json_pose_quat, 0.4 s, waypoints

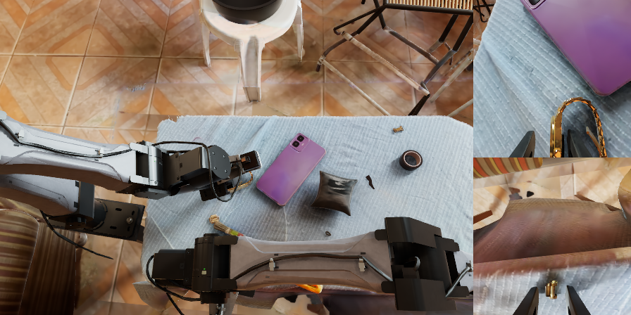R -71 70 14, 0 -2 -100, 3 100 -2, 27. L 142 107 25, 43 -43 -79, -88 -39 -27, 31. Camera -86 5 718, 35 13 -93, 16 -98 -8
{"right": {"position": [-0.071, 0.070, 0.014], "rotation": [0.000, 0.017, 1.000, -0.010], "gripper": 0.027}, "left": {"position": [0.142, 0.107, 0.025], "rotation": [0.055, 0.771, -0.548, 0.318], "gripper": 0.031}}

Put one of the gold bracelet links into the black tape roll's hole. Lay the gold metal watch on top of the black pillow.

{"right": {"gripper": 0.023}, "left": {"position": [0.141, 0.107, 0.025], "rotation": [0.056, 0.771, -0.549, 0.317], "gripper": 0.028}}
